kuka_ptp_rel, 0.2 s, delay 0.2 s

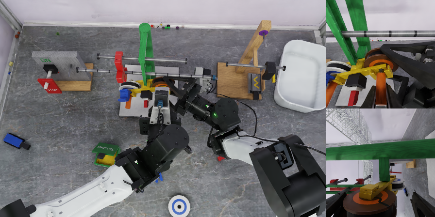R joints 25 125 56 73 -32 97, 444 3 155, 53 84 7, -3 10 -99, 85. L joints -52 102 62 10 -45 -23, 387 14 171, 94 -3 -35, -3 -100 0, 14. Camera 142 2 817, 33 1 -94, 3 -100 0

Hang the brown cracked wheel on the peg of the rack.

R: PTP_REL {A1 -0.15, A2 -0.64, A3 -0.01, A4 1.14, A5 -1.20, A6 0.21}
R: GRIP(85.1)
L: PTP_REL {A1 -0.10, A2 0.28, A3 0.08, A4 0.13, A5 -0.08, A6 -0.07}
L: GRIP(7.9)
